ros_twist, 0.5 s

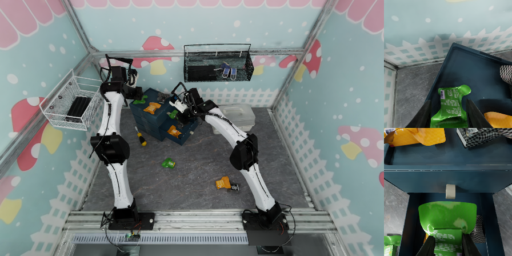R 475 108 198, 38 62 -69, 85 -52 -1, 30. L 570 327 281, 71 -11 -70, -16 -99 -1, 43. Camera -136 30 859, 63 0 -78, 0 -100 0

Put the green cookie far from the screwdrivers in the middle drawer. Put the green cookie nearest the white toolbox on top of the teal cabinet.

right_twist: {linear: {x: -0.002, y: -0.002, z: -0.002}, angular: {x: -0.01, y: 0.01, z: -0.01}}
right_gripper: {position: 0.000}
left_twist: {linear: {x: -0.001, y: 0.001, z: 0.000}, angular: {x: 0.00, y: 0.00, z: 0.00}}
left_gripper: {position: 0.044}
